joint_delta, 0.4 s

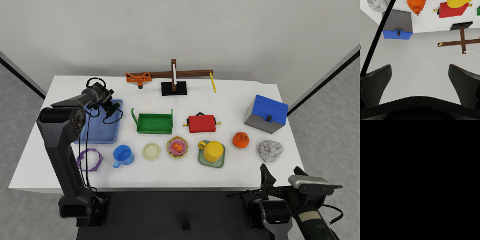R joints -4 1 -30 -3 60 5, 109 -310 323, 89 -1 -45, 4 100 7, 99. L joints 0 128 -84 46 35 101, 487 408 86, 36 39 -85, 73 -69 -1, 50. Camera -4 5 859, 46 -1 -89, 2 -100 2

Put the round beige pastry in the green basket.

L373488335460702440494
